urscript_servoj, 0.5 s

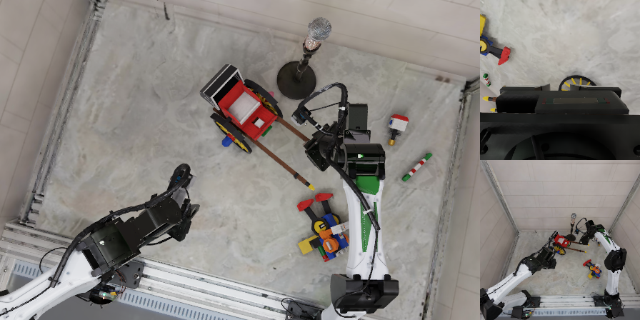R joints 13 120 118 -70 -18 -42, 445 -144 184, 20 36 -91, -86 52 1, 30. L joints -42 66 62 -50 1 -32, 222 99 216, 42 -40 -81, 27 91 -31, 23. Camera 236 -15 1139, 13 3 -99, 24 -97 0
servoj([0.2305, 2.0884, 2.0529, -1.2299, -0.3087, -0.7318]) # right
rq_move(169) # right
servoj([-0.7365, 1.1514, 1.0745, -0.8742, 0.0091, -0.5594]) # left
rq_move(189) # left

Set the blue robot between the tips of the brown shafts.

servoj([0.2310, 2.0753, 2.0537, -1.2090, -0.3397, -0.7415]) # right
rq_move(171) # right
rq_move(190) # left
